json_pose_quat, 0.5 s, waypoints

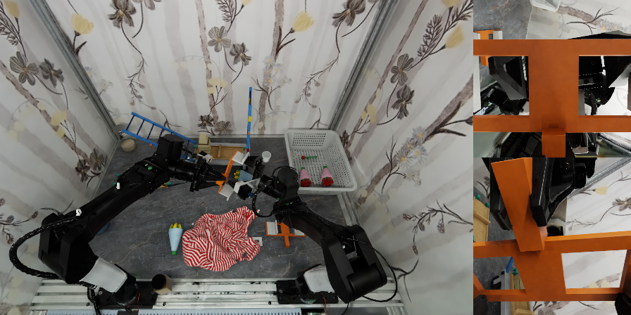R 328 -66 267, 47 88 5, 43 -27 86, 94. L 273 -18 294, -10 -95 -29, 28 -31 91, 14. Camera -123 -67 891, 63 0 -77, -1 -100 0
{"right": {"position": [0.328, -0.066, 0.267], "rotation": [0.018, -0.336, -0.602, -0.724], "gripper": 0.094}, "left": {"position": [0.273, -0.018, 0.294], "rotation": [0.583, 0.799, 0.083, -0.123], "gripper": 0.014}}

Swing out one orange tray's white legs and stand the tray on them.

{"right": {"position": [0.297, -0.068, 0.258], "rotation": [-0.014, -0.291, -0.573, -0.766], "gripper": 0.095}, "left": {"position": [0.274, -0.015, 0.278], "rotation": [0.563, 0.808, 0.108, -0.134], "gripper": 0.000}}
